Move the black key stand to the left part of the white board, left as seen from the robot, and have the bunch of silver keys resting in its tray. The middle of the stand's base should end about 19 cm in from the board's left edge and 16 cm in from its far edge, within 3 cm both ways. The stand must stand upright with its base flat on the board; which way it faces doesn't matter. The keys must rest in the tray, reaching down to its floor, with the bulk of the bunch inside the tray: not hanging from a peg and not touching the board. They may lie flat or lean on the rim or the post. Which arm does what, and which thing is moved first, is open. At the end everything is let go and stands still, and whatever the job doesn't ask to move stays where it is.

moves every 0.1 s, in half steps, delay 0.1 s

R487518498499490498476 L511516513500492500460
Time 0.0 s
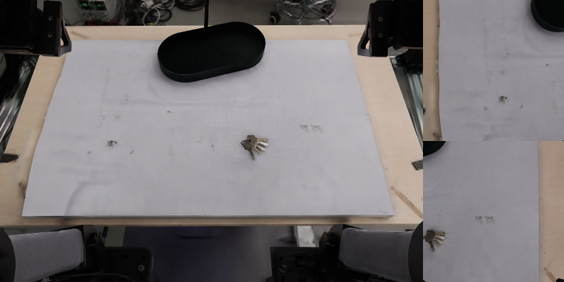C562 R566581332499590544600502498092 L434580333502588547600500496092

R474536498497480499476 L524532526503484501460
R450572496497460497487 L545562552504470501477
R427586496501442496500 L555576574511454502500
R410596495502430495500 L557580592518440504500
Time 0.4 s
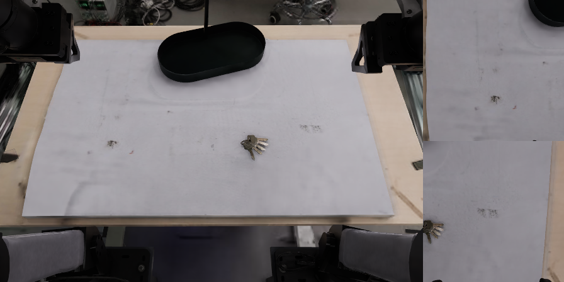C562 R560594330494593536599502512069 L443591337499591542600500501050

R404596503507424496500 L554582606521430505500
R403600508508422497500 L553588617523424505500
R404602510508420499500 L553592617525422504500
R405600512509420501500 L555590612525422504500
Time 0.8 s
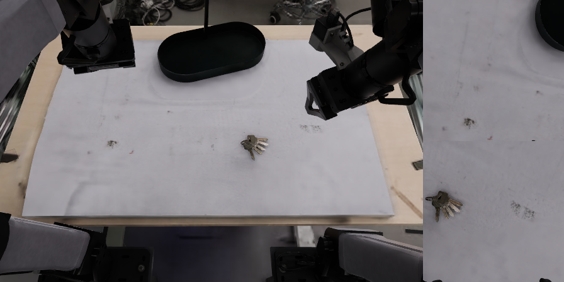C562 R546614327483595526587502549069 L456609351484590541596505527050

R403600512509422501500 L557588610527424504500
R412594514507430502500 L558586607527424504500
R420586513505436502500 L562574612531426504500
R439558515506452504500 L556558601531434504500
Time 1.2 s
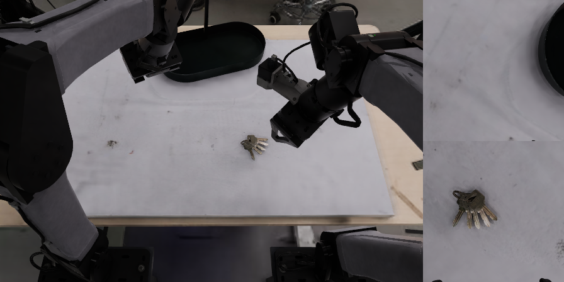C562 R533632327476596517564502577069 L467629365468588535583508556050

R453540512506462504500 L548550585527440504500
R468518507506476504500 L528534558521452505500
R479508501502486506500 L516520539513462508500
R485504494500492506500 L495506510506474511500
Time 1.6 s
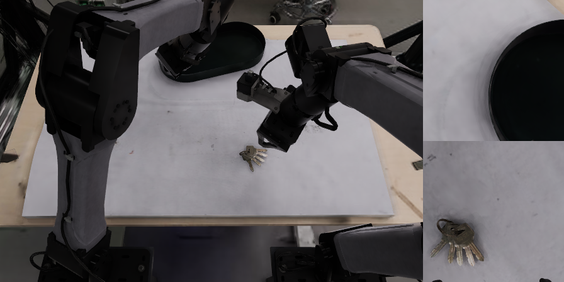C562 R529636329474595517552499585069 L477638378462585537568498574050

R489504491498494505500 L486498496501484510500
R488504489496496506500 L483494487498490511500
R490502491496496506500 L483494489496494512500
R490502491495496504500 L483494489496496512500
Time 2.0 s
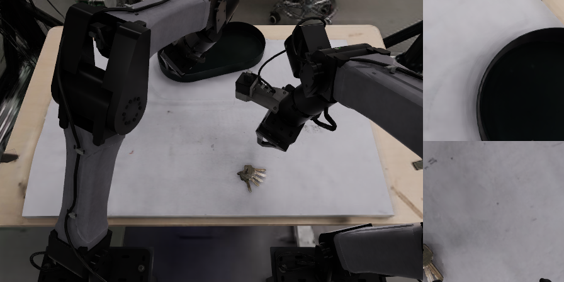C562 R528636329473595517552499586069 L477639379460584536564497577050

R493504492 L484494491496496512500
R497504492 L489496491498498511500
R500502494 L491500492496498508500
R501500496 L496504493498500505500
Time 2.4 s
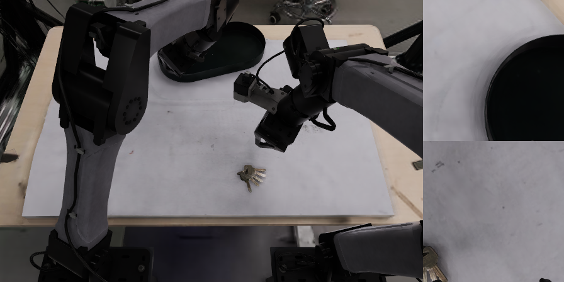C562 R527637329471594516550500586069 L475637378456583535562500578050

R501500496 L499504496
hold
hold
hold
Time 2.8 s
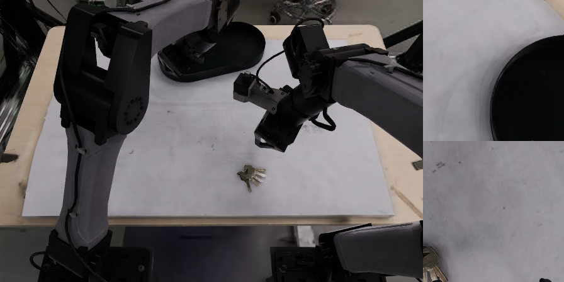C562 R527637329471594516550501587069 L475637378455582535562501578050

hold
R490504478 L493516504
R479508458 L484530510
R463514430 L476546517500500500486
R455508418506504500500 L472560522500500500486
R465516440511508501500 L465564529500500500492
